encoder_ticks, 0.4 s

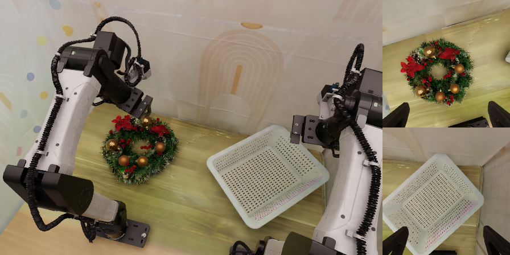R joints -12 78 98 -84 -6 -12, 278 -272 312, 45 1 -89, 2 -100 0, 94. L joints 3 81 99 -85 7 21, 287 225 301, 40 -10 -91, -32 -95 -3, 94. Camera -121 -42 801, 59 14 -80, 23 -97 0
1909,2934,3164,1095,1982,1915,94,2086,2965,3170,1082,2129,2284,94

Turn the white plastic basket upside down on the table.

1905,2905,3199,1086,1988,1934,94,1982,3009,3192,1087,2184,2434,94
